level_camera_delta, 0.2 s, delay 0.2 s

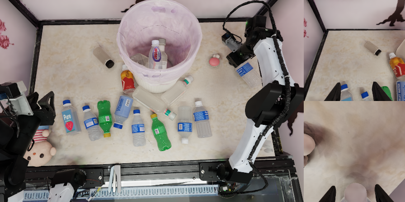R 408 723 370, 16 97 17, 80 -23 56, 57. L -330 489 126, -3 49 87, 100 0 3, 45. Camera 759, 1 98 22, 100 -1 0

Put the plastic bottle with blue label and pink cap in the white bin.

R503508496498501501487 L500500500500500500501
